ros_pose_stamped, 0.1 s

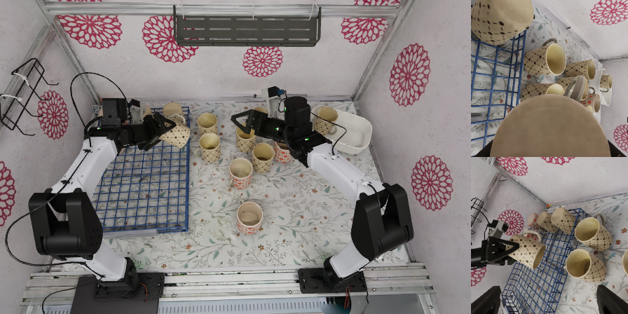R 421 -46 267, 54 79 -31, 40 -56 -73, 91. L 435 205 203, 54 -58 -61, 12 -67 73, 74. Camera -104 0 913, 52 -2 -85, -3 -100 1
right_pose: {position: {x: 0.4215, y: -0.0459, z: 0.2668}, orientation: {x: -0.807, y: -0.041, z: -0.356, w: 0.469}}
right_gripper: {position: 0.0914}
left_pose: {position: {x: 0.4354, y: 0.2050, z: 0.2033}, orientation: {x: 0.883, y: 0.165, z: 0.236, w: 0.371}}
left_gripper: {position: 0.0741}

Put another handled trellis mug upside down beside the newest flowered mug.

right_pose: {position: {x: 0.4282, y: -0.0569, z: 0.2021}, orientation: {x: -0.885, y: -0.046, z: -0.301, w: 0.353}}
right_gripper: {position: 0.0918}
left_pose: {position: {x: 0.4445, y: 0.2362, z: 0.1953}, orientation: {x: 0.921, y: 0.096, z: 0.267, w: 0.268}}
left_gripper: {position: 0.0335}
